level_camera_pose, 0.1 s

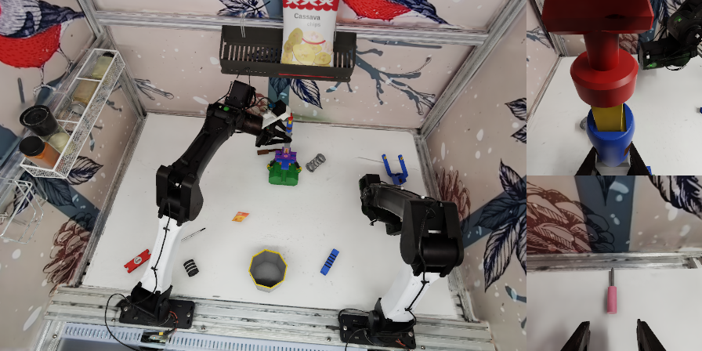R 482 871 361, 86 50 -9, -11 1 -99, 37. L 83 704 574, 92 38 -9, -10 1 -100, 18. Camera 935, 1 85 53, 100 -1 0
R621718340586550491489501401037 L521676394592538491490501400018

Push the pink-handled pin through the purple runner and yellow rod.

L521676394592538491490501400005
